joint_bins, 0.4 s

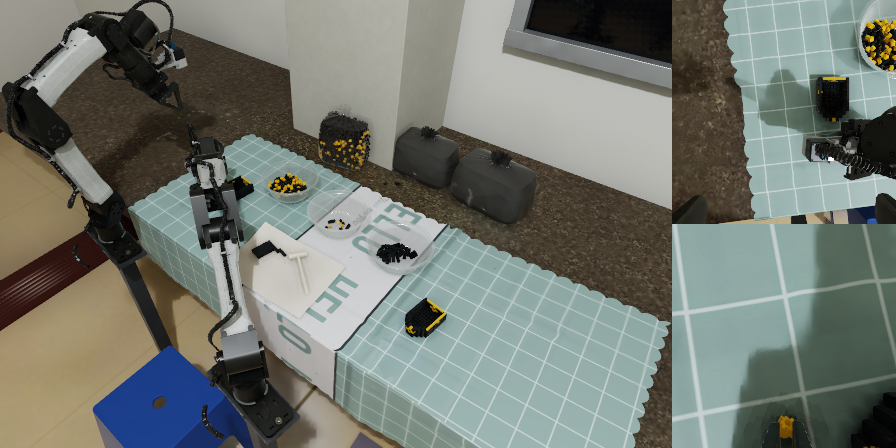R joints 62 157 143 -44 -11 -22, 276 266 19, 7 53 -84, 100 -7 5, 7. L joints 14 77 98 -84 7 11, 274 356 310, 46 -1 -89, 2 -100 2, 94. Camera -197 -759 921, 51 52 -69, 71 -70 0

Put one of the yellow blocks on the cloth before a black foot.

129 129 131 131 128 129 5 128 128 128 128 128 128 255
